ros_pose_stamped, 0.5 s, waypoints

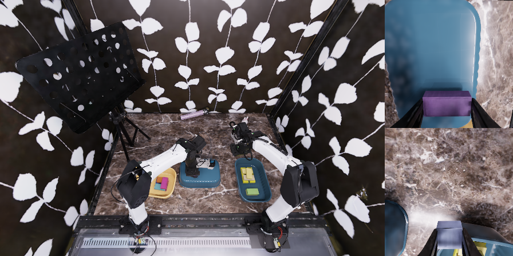R 352 -198 103, 26 4 -96, 19 -98 1, 29. L 241 42 99, -2 -21 -98, -100 5 1, 62. Camera -101 71 899, 62 -2 -78, -1 -100 2
right_pose: {position: {x: 0.3517, y: -0.1982, z: 0.1034}, orientation: {x: -0.987, y: -0.093, z: -0.133, w: 0.006}}
right_gripper: {position: 0.0291}
left_pose: {position: {x: 0.2414, y: 0.0416, z: 0.0987}, orientation: {x: 0.687, y: -0.718, z: 0.072, w: 0.081}}
left_gripper: {position: 0.0616}

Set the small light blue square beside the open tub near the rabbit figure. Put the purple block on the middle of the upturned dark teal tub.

right_pose: {position: {x: 0.3791, y: -0.1785, z: 0.0359}, orientation: {x: -0.984, y: -0.128, z: -0.118, w: 0.016}}
right_gripper: {position: 0.0193}
left_pose: {position: {x: 0.2603, y: 0.0033, z: 0.0932}, orientation: {x: 0.704, y: -0.701, z: 0.082, w: 0.075}}
left_gripper: {position: 0.0512}
